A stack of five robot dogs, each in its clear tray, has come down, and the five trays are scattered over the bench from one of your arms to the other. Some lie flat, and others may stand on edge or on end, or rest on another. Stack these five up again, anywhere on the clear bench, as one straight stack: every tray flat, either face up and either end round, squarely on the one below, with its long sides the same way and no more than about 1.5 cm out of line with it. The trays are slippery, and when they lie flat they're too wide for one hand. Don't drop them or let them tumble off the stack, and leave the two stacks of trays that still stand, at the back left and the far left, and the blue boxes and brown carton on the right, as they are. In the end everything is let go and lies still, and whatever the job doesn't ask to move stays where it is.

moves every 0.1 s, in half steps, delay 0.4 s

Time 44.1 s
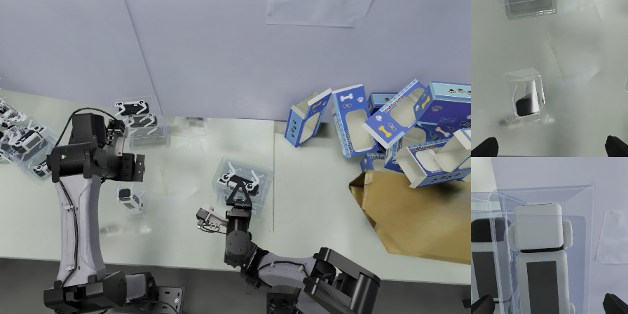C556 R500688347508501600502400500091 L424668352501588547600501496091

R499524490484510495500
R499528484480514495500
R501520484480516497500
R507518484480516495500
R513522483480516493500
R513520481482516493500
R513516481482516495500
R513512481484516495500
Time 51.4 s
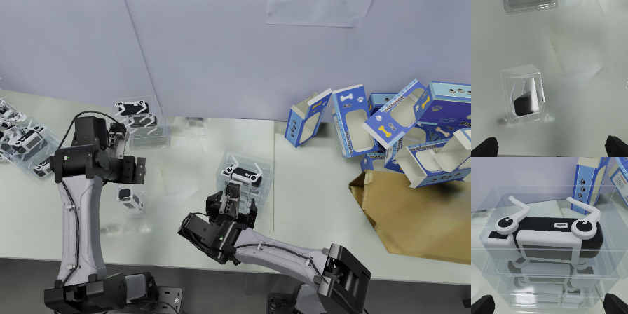C556 R501688343523539589597501474091 L423673351501589545600500497091

R579482477445472488500 L482532465520494497500
R565484478455472491500 L486522473520496499500
R561482482459472493500 L489520479522498501500
R557482486461472492500 L489520485522498501500
R558476492466476494500 L489522485522498501500
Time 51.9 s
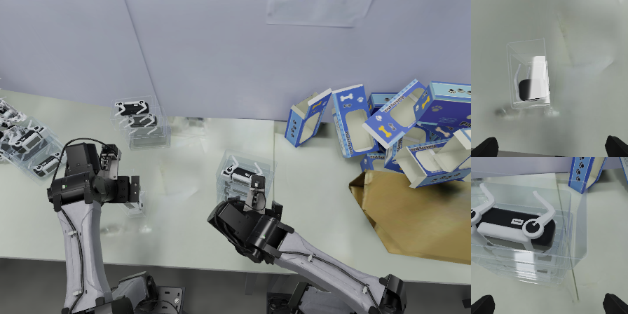C556 R514682337513561578599499484091 L419682342499588548600499504091

R556474494468472498500 L489520491524498502500
R556476494468470498500 L492518497528500504500
R542486495472470500500 L494510502526502504500
R538492500472470500500 L495506508526504504500
R542498505472472504500 L495506514526506506500
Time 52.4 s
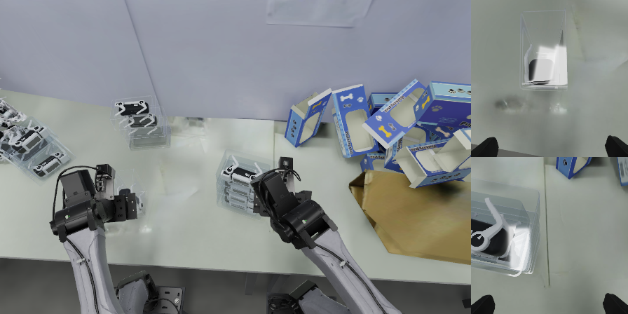C556 R530675339509575566599497489091 L415690335495584554599499512091

R549494509474478506500 L497510512524506506500
R549494509478480507500 L499508514524506506500
R541498507481480509500 L497500516524506506500
R539502508483482511500 L497498518524506504500
R528504506485482511500 L499496518522506505500
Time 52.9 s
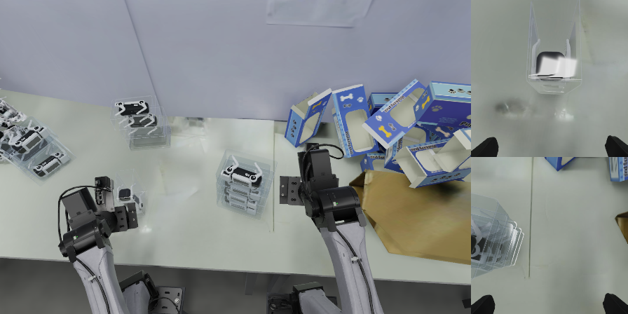C556 R548670342507583555600497492091 L413698333491578562599500514091

R512504503487484511500 L501492516518508505500
R500504500491486511500 L501494520516508503500
R494502498493490508500 L502498524512506503500
R496504498495492508500 L502502524512506501500
R496502500494494506500 L501500522510504501500
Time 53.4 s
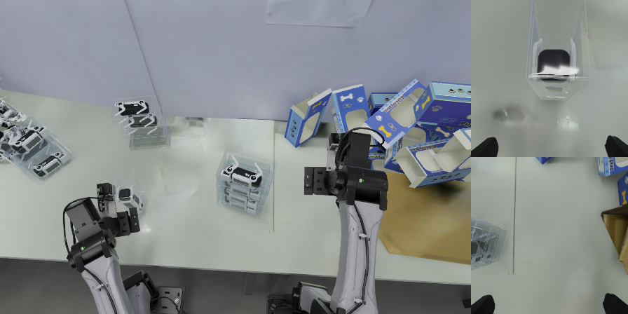C556 R559669344504587549600499494091 L412701333489574567599501515091

R496504500494496506500 L501500522510504501500
R496504502496496506500 L501502522508504499500
R498504502496496506500 L499506520506502500500
R498504502496496506500 L499506518
R494504502496496506500 L501500514
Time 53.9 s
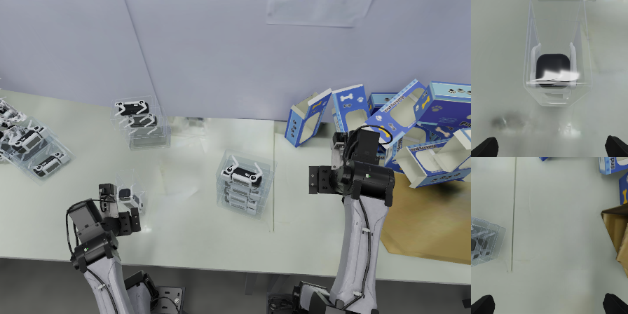C556 R561669344502588547600501495091 L412703335489571570599502513091

R492502503496494506500 L499496512506498500500
R490502503496494506500 L497494510506498500500
R490502503496494506500 L497494508
R490504503496494506500 L496496506
R490504503496494506500 L496496506
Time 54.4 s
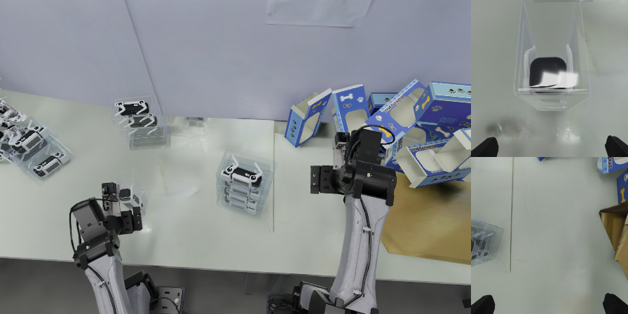C556 R562669344502588547600501494091 L413705337491571570599502511091

R490504503496494506500 L496496506
R490504503496494506500 L496496506
R490504503496494506500 L498496506
R492502501496496506500 L498496506
R494500498 L498496504
R496500496 L498498504
L498498504
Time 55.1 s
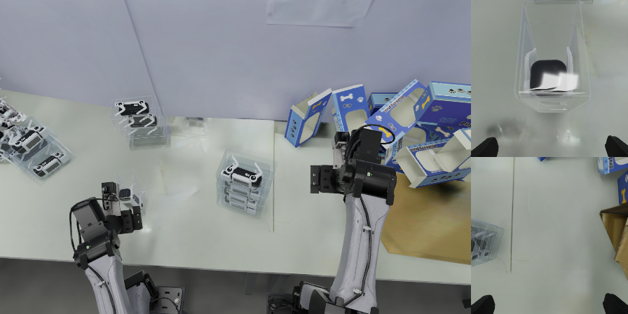C556 R561669345501588547600501495091 L413705338491570571599502511091

L498498504
L498498504
L498498504
L500498504
hold
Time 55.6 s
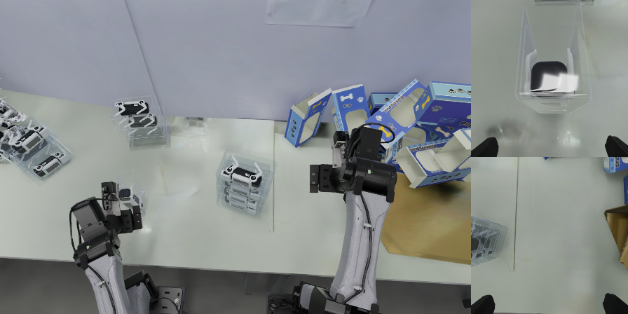C556 R561669345499589546600503496091 L412705338490570571599502512091

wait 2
L495508520504498502500
L491518541506498502500
L488526555508496503500
L484522563510496505500
L488520557510496505500
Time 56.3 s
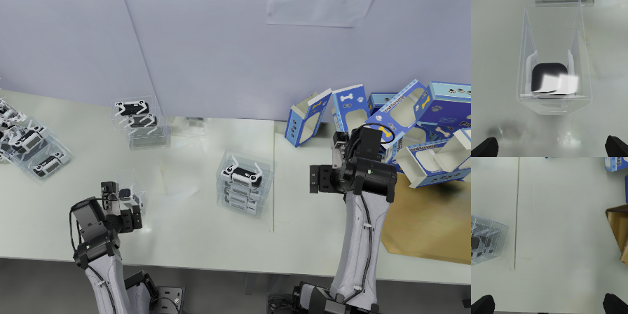C556 R560670345498589546600504496091 L412705339490569572599502512091

L491520549508498505500
L492520537504498504500
L494518530
L493502522506498504460
L495494514506498504460
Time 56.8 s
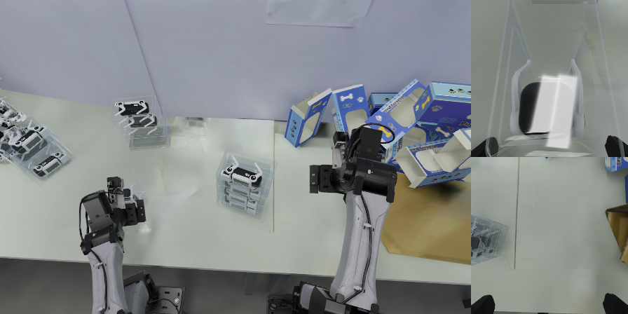C556 R560670345498589546600504496091 L412713347491570571599501512091

L495492508504500504460
L496492506504500504460
L496492506504500504460
L496492506504500504460
L515462515509500489490
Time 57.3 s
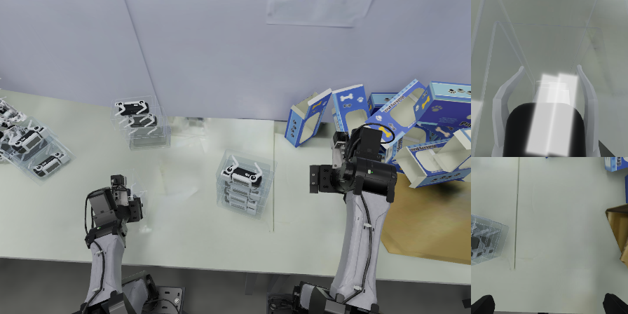C556 R560670345498589546600504496091 L411718350491571570599500512058

L534434524516500475490
L550404529523502460490
L562378534529506454490
L570366528529506450490
L579370519525508446490
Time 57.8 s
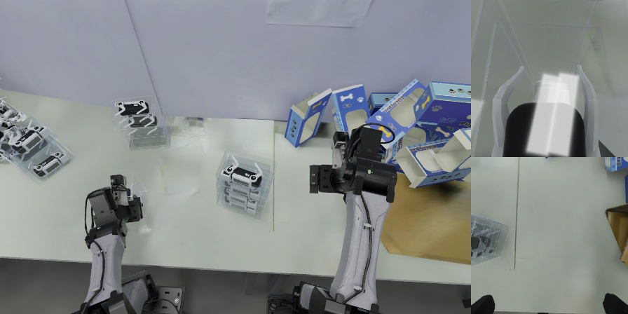C556 R560670345498589546600504496091 L412718351492571570599499513058

L585372509520512443490
L586370502518512443490
L588364496518514443490
L590360492518516445490
L591360486516518445490
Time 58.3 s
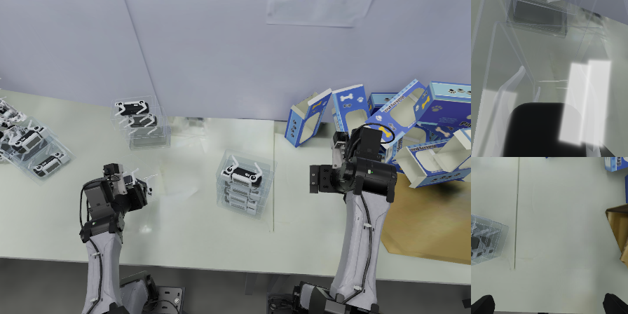C556 R560670345498589546600504496091 L421701356509561579595471512058

L591362482516520445490
L593366478514522445490
L593366474512524445490
L593366474513524447490
L591366474513526449490
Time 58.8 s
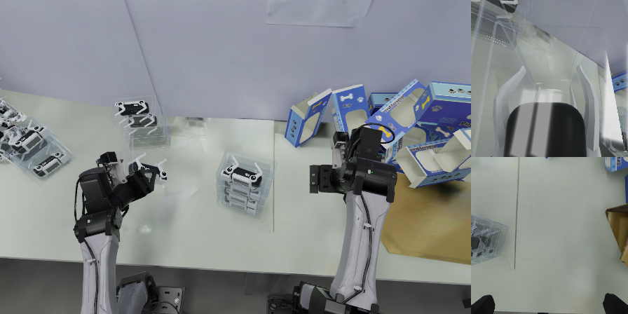C556 R560670345498589546600504496091 L435682357531548582581442504058

L591368476515526451490
L589368478517528451490
L591372482519528451490
L591376484519528451490
L593390488517528453490
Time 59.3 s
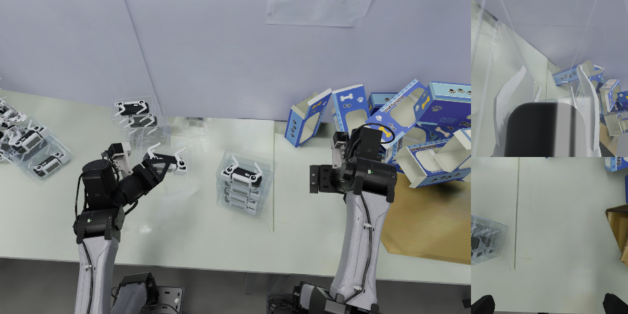C556 R560670345498589546600504496091 L451666355553535577558419497058

L594406492515528453490
L564428496514520463490
L562448496510518465490
L566456496508516463490
L562460492510514467490
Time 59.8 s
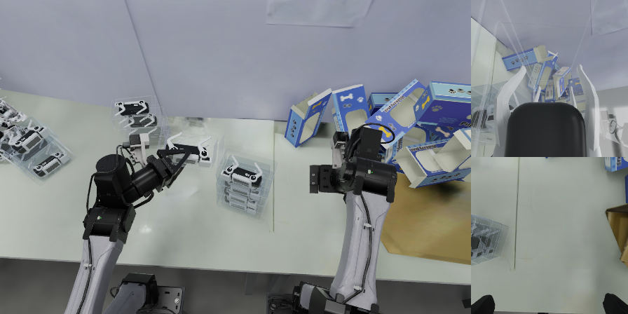C556 R560670345498589546600504496091 L469652353572516567531406488058

L559474490506514470490
L553482489506510472490
L561490484504512472490
L555504480503512480490
L537504486505508486490
